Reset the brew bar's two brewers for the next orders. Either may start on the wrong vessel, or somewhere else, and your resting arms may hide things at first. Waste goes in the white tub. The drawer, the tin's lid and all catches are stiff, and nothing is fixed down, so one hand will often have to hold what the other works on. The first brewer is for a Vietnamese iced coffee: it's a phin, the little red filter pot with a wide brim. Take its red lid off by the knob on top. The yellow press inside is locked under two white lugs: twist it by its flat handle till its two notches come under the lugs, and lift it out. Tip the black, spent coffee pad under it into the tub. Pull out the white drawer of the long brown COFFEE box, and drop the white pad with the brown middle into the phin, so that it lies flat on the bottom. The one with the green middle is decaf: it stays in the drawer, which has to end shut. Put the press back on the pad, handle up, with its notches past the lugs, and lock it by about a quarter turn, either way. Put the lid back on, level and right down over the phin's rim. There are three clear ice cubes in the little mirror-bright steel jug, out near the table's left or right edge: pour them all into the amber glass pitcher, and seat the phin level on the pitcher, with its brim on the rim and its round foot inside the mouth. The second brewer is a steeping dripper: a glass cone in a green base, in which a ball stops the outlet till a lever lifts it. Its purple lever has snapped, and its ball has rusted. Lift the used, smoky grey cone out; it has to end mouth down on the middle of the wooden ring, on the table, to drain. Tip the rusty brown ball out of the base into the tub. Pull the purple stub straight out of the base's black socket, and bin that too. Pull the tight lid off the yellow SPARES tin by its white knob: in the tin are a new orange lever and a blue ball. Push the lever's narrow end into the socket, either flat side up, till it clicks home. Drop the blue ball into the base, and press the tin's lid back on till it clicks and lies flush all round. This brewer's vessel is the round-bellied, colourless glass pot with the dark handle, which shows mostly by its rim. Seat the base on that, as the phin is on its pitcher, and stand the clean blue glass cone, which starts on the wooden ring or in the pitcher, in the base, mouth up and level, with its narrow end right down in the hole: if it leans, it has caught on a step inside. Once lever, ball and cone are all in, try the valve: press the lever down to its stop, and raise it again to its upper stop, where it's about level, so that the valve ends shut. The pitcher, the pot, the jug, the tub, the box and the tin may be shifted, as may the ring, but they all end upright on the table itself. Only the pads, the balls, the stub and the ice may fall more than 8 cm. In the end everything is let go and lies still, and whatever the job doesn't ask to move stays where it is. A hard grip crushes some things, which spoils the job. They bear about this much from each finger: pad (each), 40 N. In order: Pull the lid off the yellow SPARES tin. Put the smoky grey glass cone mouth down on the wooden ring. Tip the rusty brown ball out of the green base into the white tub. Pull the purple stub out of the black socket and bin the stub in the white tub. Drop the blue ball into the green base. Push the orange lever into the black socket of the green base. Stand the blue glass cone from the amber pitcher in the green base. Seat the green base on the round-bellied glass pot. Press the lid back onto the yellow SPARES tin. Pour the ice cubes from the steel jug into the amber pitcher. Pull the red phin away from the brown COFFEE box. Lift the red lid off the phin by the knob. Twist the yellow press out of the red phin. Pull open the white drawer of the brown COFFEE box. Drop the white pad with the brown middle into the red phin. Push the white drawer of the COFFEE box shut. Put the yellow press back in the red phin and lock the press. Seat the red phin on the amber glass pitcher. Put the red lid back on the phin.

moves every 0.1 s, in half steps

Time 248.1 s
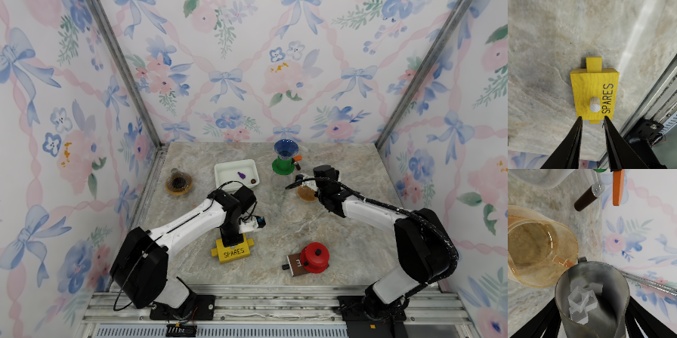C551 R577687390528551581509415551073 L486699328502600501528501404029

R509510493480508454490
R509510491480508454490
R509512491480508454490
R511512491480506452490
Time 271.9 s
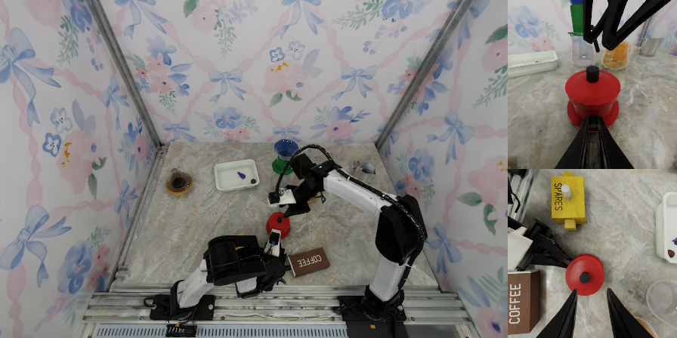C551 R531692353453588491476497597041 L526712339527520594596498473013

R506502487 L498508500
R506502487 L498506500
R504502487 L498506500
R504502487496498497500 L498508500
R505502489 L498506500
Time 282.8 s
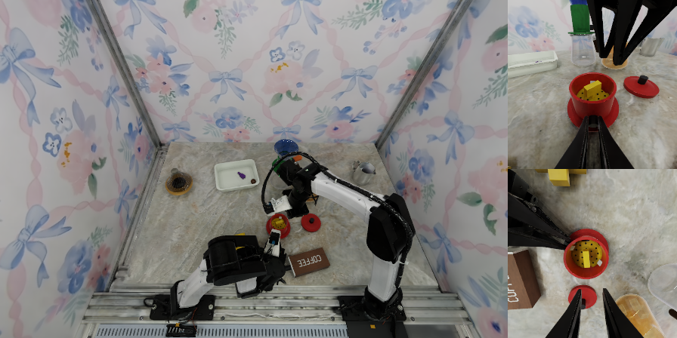C551 R536698353488599501472495596030 L526712339527520594596498473013

R469490478498498484500 L498506500
R482490482496500486500 L498508500
R484488484497502490500 L498506500
R486488484497502492500 L498506500
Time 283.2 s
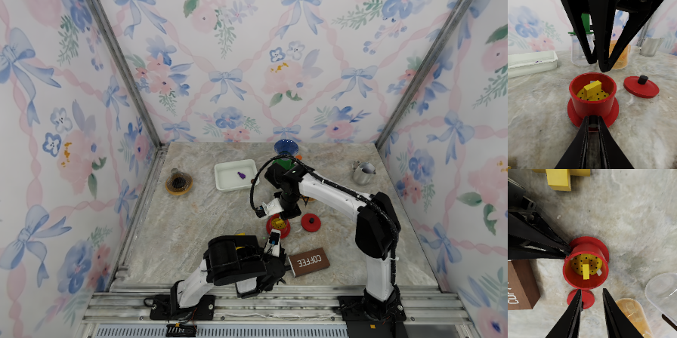C551 R532700353496600502469497595029 L526712339527520594596498473013

R486486482497502494500 L498508500
R484486482497500494500 L498508500
R482486482 L498506500
R486486484497500496500 L498508498
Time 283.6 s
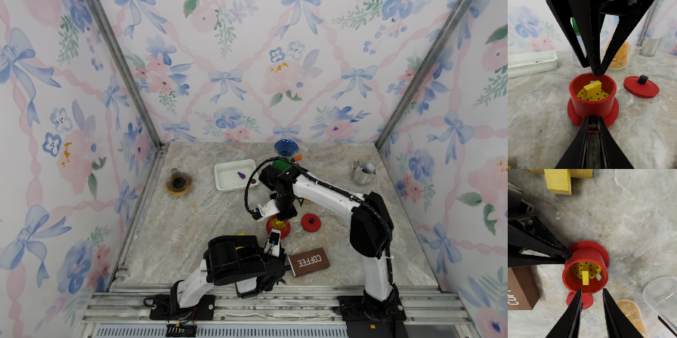C551 R529701352499600503466497594029 L526712339527520594596498473013

R492484483 L498508500
R498482484 L498506500
R498480484496504503500 L498506500
R498480486496504503500 L498506500
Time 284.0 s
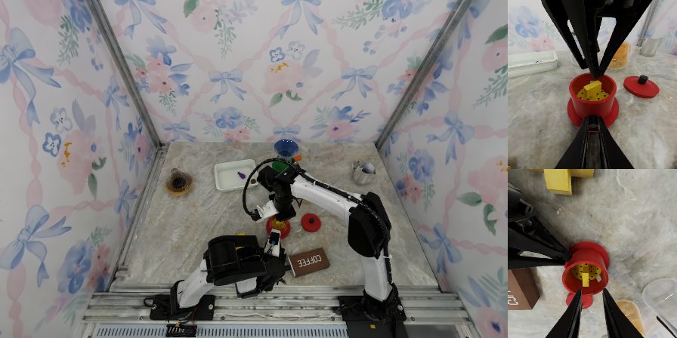C551 R529701352501600503466498594029 L526712339527520594596498473013

R498480486494504503500 L498506500
R496482486496504503500 L498506500
R494486489 L498506500
R496492488 L498506500
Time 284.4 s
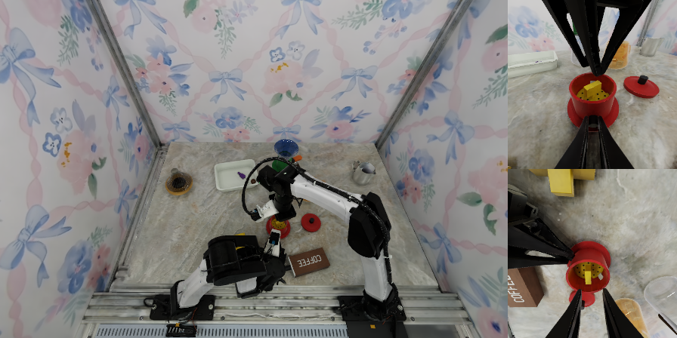C551 R529700351502600502468499595029 L526712339527520594596498473013

R497492492 L498506500
R498492498 L500506500
R498492500 L500506500
R498492500 L498506500
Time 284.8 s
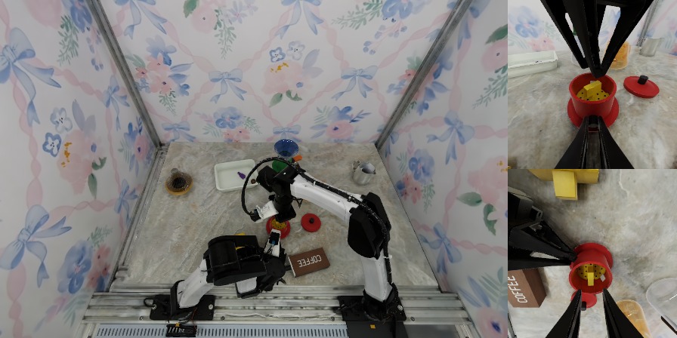C551 R529700350501600500468500595029 L526712339527520594596498473013

R500492502 L498508500
R500492502 L498508498
R500492502 L498506500
R500494502 L498508500
L498506500
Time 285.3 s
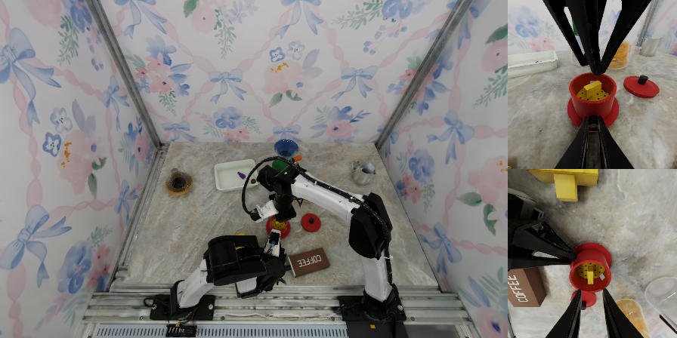C551 R528699350500600501468499595029 L526712339527520594596498473013

L498506500
L498508500
L500506500
R500520500500498500495 L498506500
R500532500500498500495 L498508498
R500536500 L498508498
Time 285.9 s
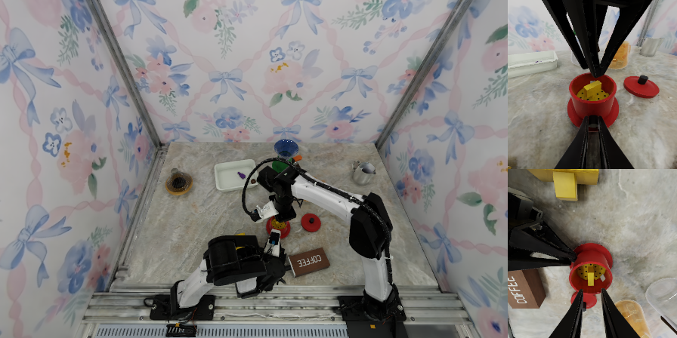C551 R529700350500600501468499595025 L526712339527520594596498473013

R500538500 L498506500
R496536503 L498506500
R496536503 L498506500
R496530503 L500506500
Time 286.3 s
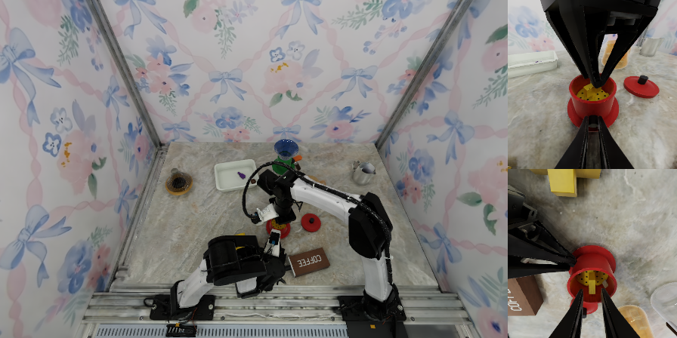C551 R529704350500600501468499595025 L526712339527520594596498473013

R496530503 L500506500
R498532500 L498506500
R500534500 L498508498
R500534500 L498508498
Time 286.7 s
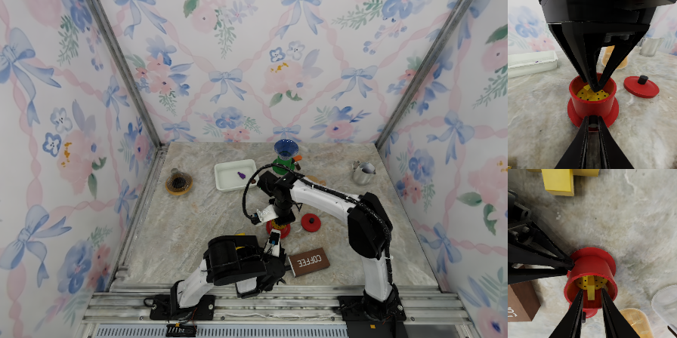C551 R529706350500600502468498595025 L526712339527520594596498473013

R500530500 L498506500
R500524500 L498506500
R500522498 L498506500
R502522498 L498506500
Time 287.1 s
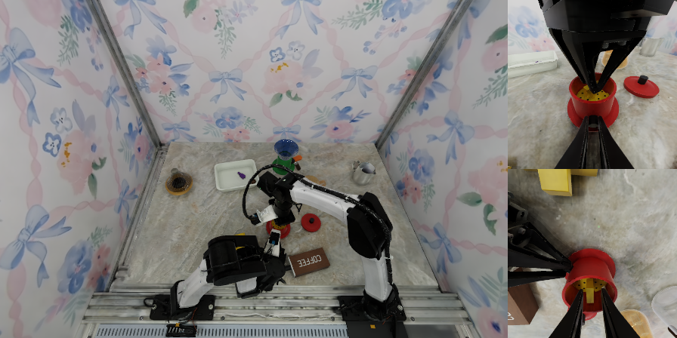C551 R528707350499600502468497595025 L526712339527520594596498473013

R502522498 L500506500
R501522496 L500506500
R502520498 L498506500
R502518498 L498508498
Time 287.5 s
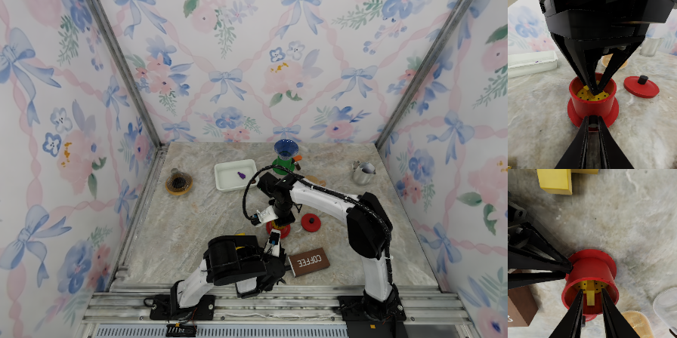C551 R528707350499600502468497595025 L526712339527520594596498473013

R500514498498498498475 L498508498
R502514498498498498475 L498506500
R502510498498498498491 L498506500
R500510502500500498492 L500506498
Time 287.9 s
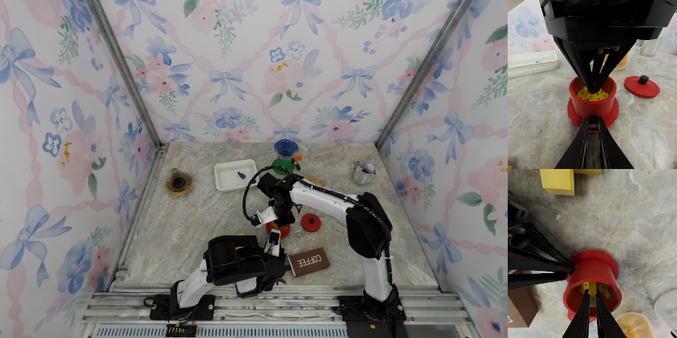C551 R528708349499600501467498594009 L526712340526520594596498473013

R500510502500500498492 L500506498
R500510502 L500506500
R500508502 L500506500
R500508502 L500506498
R500508502 L500506498
R500508502 L500506498
R500508502 L500506500
R500508502 L500506500
R500508502 L500506498
R500508502 L500506498
R500508502 L500506498
R500508502 L500506500
R500508502 L500506500
R500508502 L500506498
R500508502500532498492 L500506498
R500508502500562498492 L500506498
R500508502498590500492 L500506498
R500508502498606500492 L500506498
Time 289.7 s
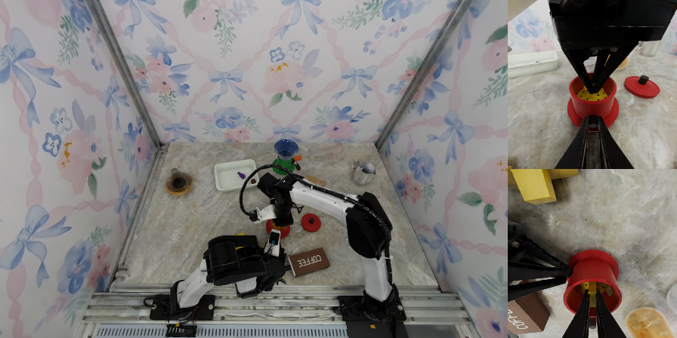C551 R528708350499600501491498600009 L526712340526520594596498473013

R500508502498614500492 L500506498
R502508500498620498492 L500506500
R502508502498622500492 L500506498
R502508500498624500492 L500506498
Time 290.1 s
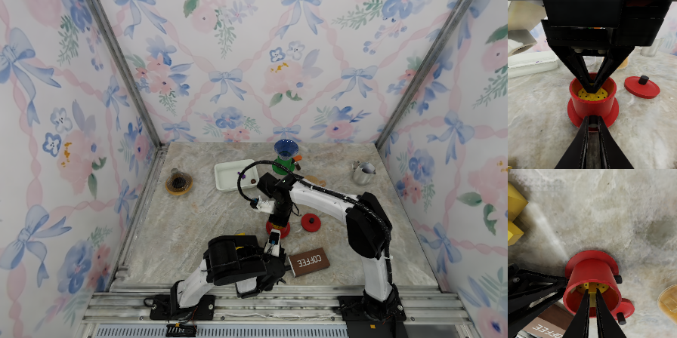C551 R528708350499600502542499591009 L526712340526520594596498474013

R504508499496624501492 L500506498
R502508500496624501492 L502506498
R502508500496624501492 L502506498
R502508500496624501492 L502506498
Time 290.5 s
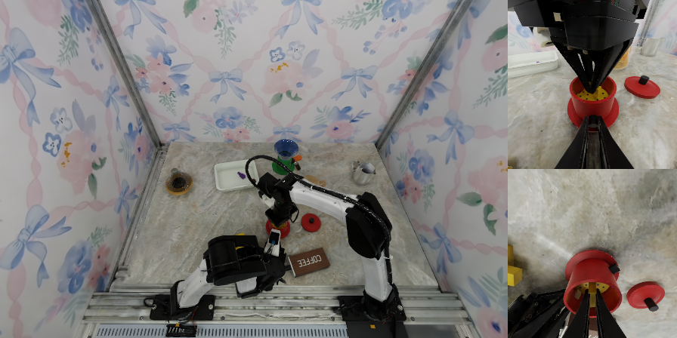C551 R528708350499600502583500556009 L526712340526520594596498474013

R502508500496624501492 L500506498
R502508498496624501492 L500506498
R502508498496624501492 L500506498
R502508498496624501492 L502506498
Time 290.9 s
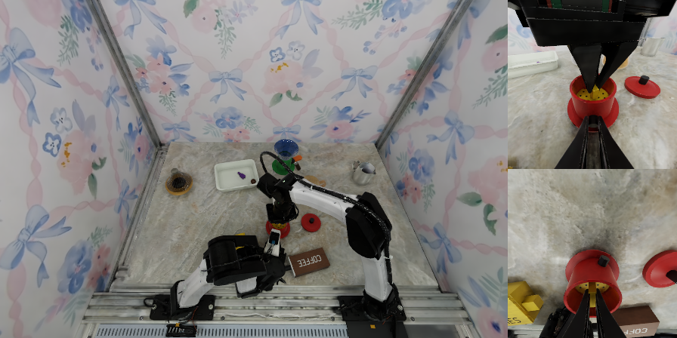C551 R529708350499600502600501505009 L526712340526520594596499474013

R502508498496594501492 L502506498
R502508498498562500492 L502506498
R502508498496536501492 L500506498
R502508498498522500492 L500506498
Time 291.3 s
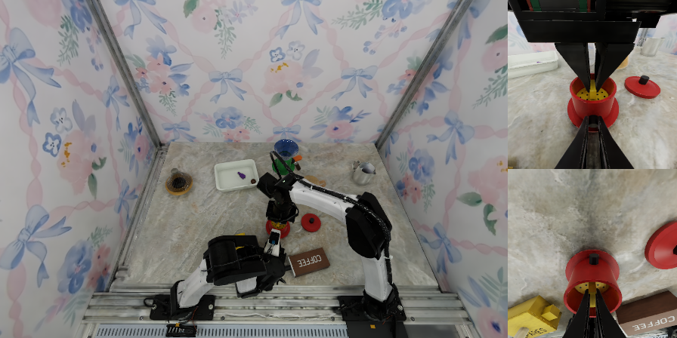C551 R529708350500600502597501477009 L526712340526520594596499474013

R502508498498514500492 L500506498
R500508498498512500492 L502506498
R502508498498510498492 L502506498
R502508498498510498492 L502506498
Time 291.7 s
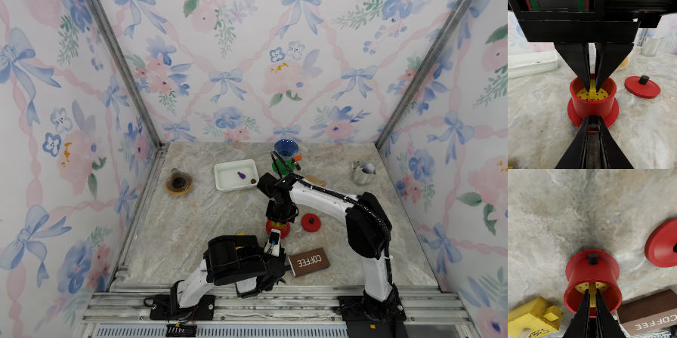C551 R529708350500600502597501475009 L526712340526520594596499474013

R502508498498508498492 L500506498
R500508498498508500492 L500506498
R499508496496508501492 L502506498
R499508496496508501492 L502506498
R500508498498508500492 L502506498
R502502498498508498492 L500506498
R502496498498508498492 L500506498
R502490498498508500492 L500506498
R499486496498506500492 L502506498
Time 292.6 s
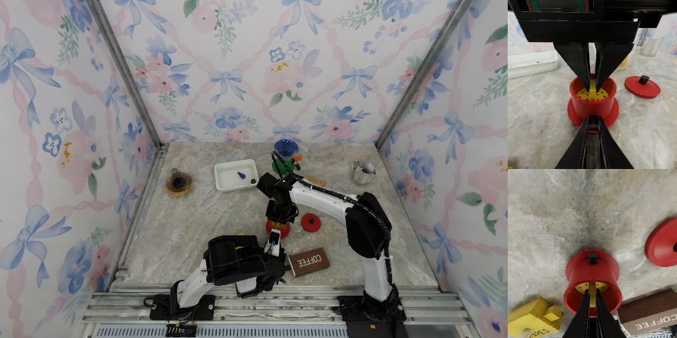C551 R529708350500600502597501474009 L526712340526520594596499474013

R499480496498506500492 L502506498
R501474496498506500492 L502506498
R501464496498506500492 L500506498
R501456496498506500492 L500506498
R500444498 L502506498
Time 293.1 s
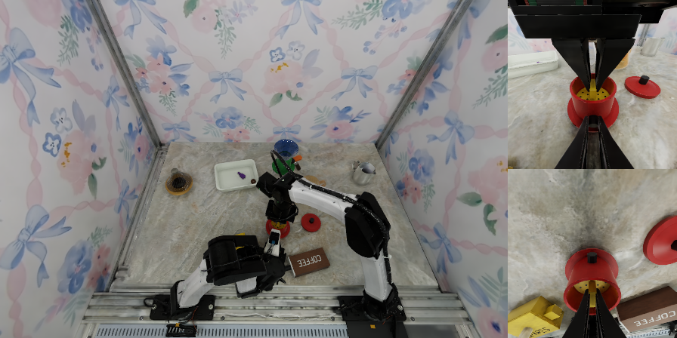C551 R529707349501600501596500473009 L526712340526520594596499474012

R500434498 L502506498
R501430496 L502506498
R503430496 L502506498
R522428499500506502492 L502506498
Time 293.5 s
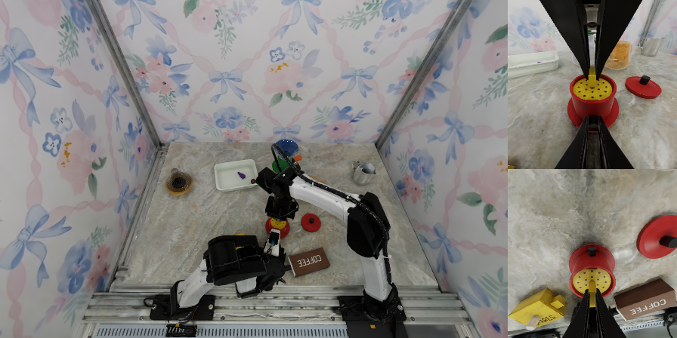C551 R528701349501600500596499473009 L526712340526520595597499474012

R539424503500508502492 L504506497
R564426508502512502492 L504506497
R586420511502512502492 L504506497
R606416512506512499492 L504506497
